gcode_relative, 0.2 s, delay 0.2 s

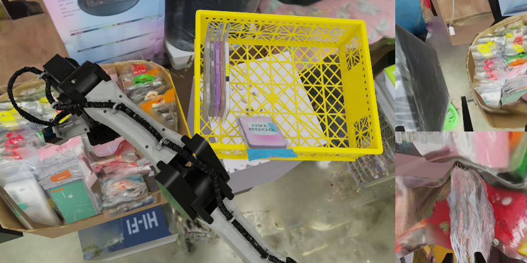R 340 49 22, 0 0 -100, 94 33 0, 17. L 278 355 290, 44 -3 -90, 1 -100 3, 94. Camera 57 -84 911, 30 -8 -95, -4 -100 7

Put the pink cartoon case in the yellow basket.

T1 G91 G1 X-0.2 Y-0.3 Z-4.9 A0.0 B0.0 C0.0 S18.0
